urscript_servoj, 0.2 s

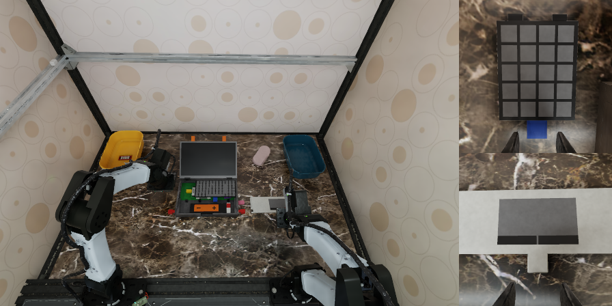R joints 5 62 23 -20 2 4, 250 -289 47, 51 1 -86, 1 -100 -1, 40. L joints -17 109 67 -30 -5 -16, 392 202 28, 32 0 -95, 0 -100 0, 31. Camera -129 -50 875, 65 -2 -76, -1 -100 2
servoj([0.0908, 1.0848, 0.4094, -0.3515, 0.0423, 0.0654]) # right
rq_move(146) # right
servoj([-0.2951, 1.9085, 1.1735, -0.5209, -0.0914, -0.2810]) # left
rq_move(169) # left

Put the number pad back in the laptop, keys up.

rq_move(144) # right
servoj([-0.2940, 1.9419, 1.1626, -0.4973, -0.0896, -0.2762]) # left
rq_move(167) # left
